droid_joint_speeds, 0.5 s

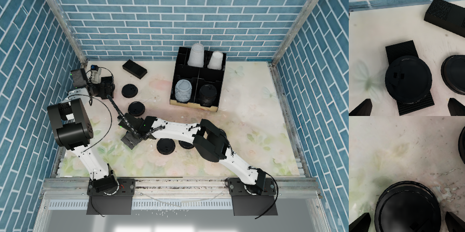R joints 67 141 115 -36 8 12, 244 229 23, 29 38 -88, 80 -60 0, 94. L joints 18 109 69 -9 17 18, 478 406 85, 68 -9 -72, -12 -99 1, 94. Camera -139 46 936, 47 -1 -88, 0 -100 1

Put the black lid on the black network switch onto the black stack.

[0.00, 0.01, 0.00, -0.02, 0.00, -0.01, 0.00, 0.00, 0.00, 0.00, 0.00, 0.00, 0.00, 0.00]
